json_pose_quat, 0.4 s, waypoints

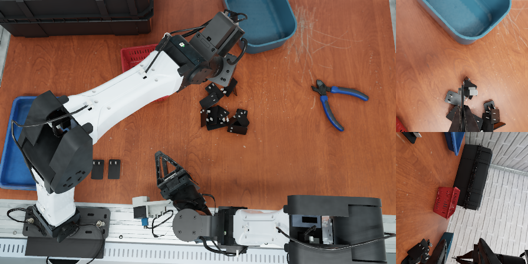R 143 73 116, 82 54 -18, 5 25 97, 38. L 370 -51 132, 43 -31 -85, -41 -90 12, 2. Camera 8 4 855, 26 -1 -96, 4 -100 2
{"right": {"position": [0.143, 0.073, 0.116], "rotation": [0.355, 0.304, 0.706, 0.532], "gripper": 0.038}, "left": {"position": [0.370, -0.051, 0.132], "rotation": [0.113, 0.943, -0.190, 0.250], "gripper": 0.002}}

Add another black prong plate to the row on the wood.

{"right": {"position": [0.142, 0.073, 0.116]}, "left": {"position": [0.252, 0.044, 0.143], "rotation": [0.356, 0.892, -0.101, 0.261], "gripper": 0.000}}
